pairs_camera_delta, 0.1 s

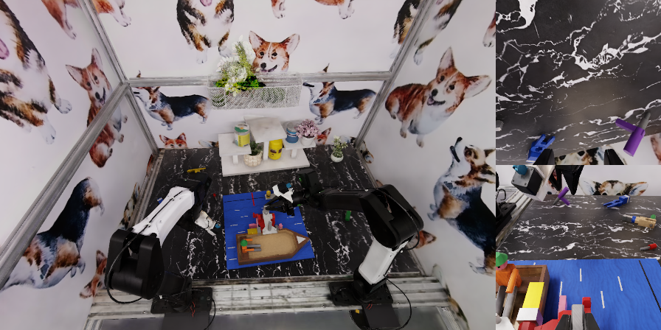R 81 162 829, -95 28 13, -12 -73 67, 8. L -218 225 801, -27 62 73, -33 66 -68, 36. Camera 863, -2 -66 -75

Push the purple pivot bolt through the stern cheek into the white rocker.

R: position x=+0 y=+0 z=+0 grip=-8 | L: position x=-44 y=+10 z=-2 rotation rx=-13.2 ry=-6.1 rz=-0.3
